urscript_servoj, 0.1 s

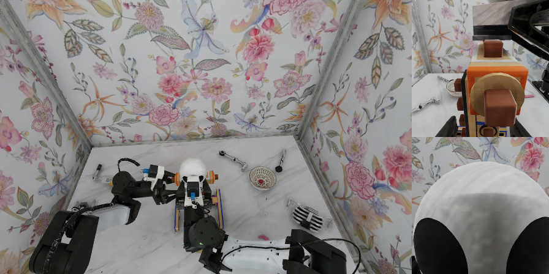R joints 65 96 54 67 65 -19, 308 -1 311, 98 -3 17, -2 -100 -4, 55. L joints -15 106 50 68 75 -12, 339 47 223, 0 -100 5, -100 0 0, 54. Camera -60 -28 866, 70 -3 -72, -6 -100 -2
servoj([1.1377, 1.6834, 0.9402, 1.1643, 1.1326, -0.3398]) # right
rq_move(105) # right
servoj([-0.2571, 1.8522, 0.8733, 1.1835, 1.3105, -0.2019]) # left
rq_move(107) # left

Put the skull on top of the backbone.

servoj([1.1374, 1.6836, 0.9188, 1.1806, 1.1245, -0.3395]) # right
rq_move(218) # right
rq_move(109) # left
